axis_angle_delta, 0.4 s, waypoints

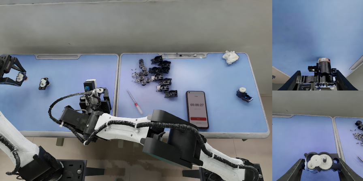R 290 174 57, 91 2 -42, 4 -100 5, 60. L 347 504 80, -2 -35 -94, 100 -6 0, 60. Camera 4 -7 711, 41 4 -91, 2 -100 -4

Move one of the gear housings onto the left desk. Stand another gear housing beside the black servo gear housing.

right position: 0.0 0.5 -0.9; rotation: 0.54 -0.77 -0.35 6.3; gripper: 4.9
left position: 0.2 -1.6 -3.3; rotation: -0.93 -0.01 0.36 5.7; gripper: 5.0
